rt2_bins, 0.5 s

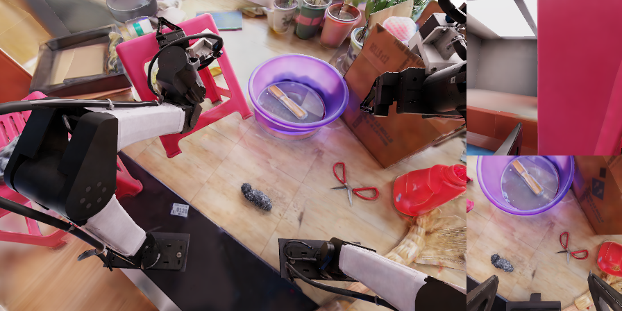R 276 -287 408, 47 0 -89, -2 -100 -1, 92. L 503 191 408, 86 45 23, 19 12 -97, 45. Camera 24 -9 695, 44 4 -90, 5 -100 -3

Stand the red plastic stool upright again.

0 128 128 128 128 128 128 0 94 104 106 117 142 119 109
